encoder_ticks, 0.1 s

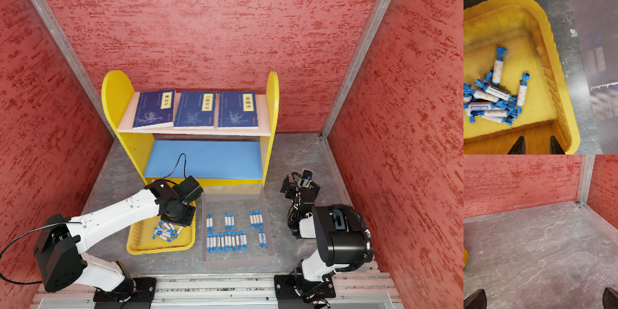R joints -1 91 15 62 11 6, 372 -344 115, 95 -21 -23, -23 -97 -5, 93. L joints -47 86 65 -63 -8 -34, 205 118 122, 17 1 -99, -21 -98 -5, 20. Camera -118 -62 887, 63 0 -77, -1 -100 -1
2038,3082,2214,2759,2173,2116,93,1517,3023,2783,1334,1961,1660,20

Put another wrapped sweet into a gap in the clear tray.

2038,3082,2214,2759,2173,2116,93,1565,2941,2662,1457,1983,1785,21
